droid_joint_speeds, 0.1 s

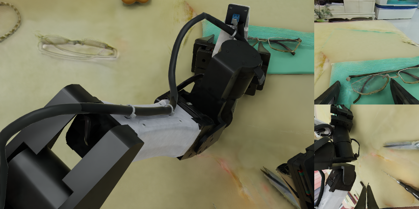R joints 20 54 37 -33 -10 82, 245 -159 132, 54 38 -75, -65 -38 -66, 0. L joints -44 149 99 28 -25 -13, 522 -132 21, 90 -29 -33, -29 -96 6, 75. Camera 6 0 700, 51 0 -86, 0 -100 0

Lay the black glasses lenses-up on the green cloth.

[0.00, 0.00, 0.00, 0.00, 0.00, 0.00, 1.00, -0.05, -0.39, -0.45, 0.04, -0.06, -0.02, 0.17]
